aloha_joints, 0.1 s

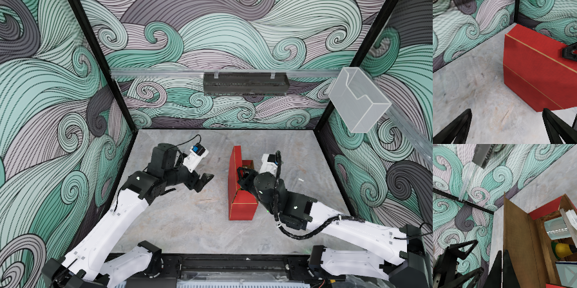R joints 60 69 55 -10 30 70, 258 -17 294, 83 44 -34, 0 -61 -79, 3. L joints -25 60 60 -36 18 13, 269 124 282, 56 -60 -57, -73 -68 0, 90. Camera -122 68 884, 65 1 -76, 1 -100 0
[-0.435, 1.047, 1.044, -0.635, 0.308, 0.235, 0.96, 1.054, 1.202, 0.968, -0.182, 0.525, 1.215, 0.03]

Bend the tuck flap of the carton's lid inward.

[-0.435, 1.047, 1.044, -0.635, 0.308, 0.235, 0.97, 1.028, 1.177, 0.788, 0.161, 0.424, 1.375, 0.00]
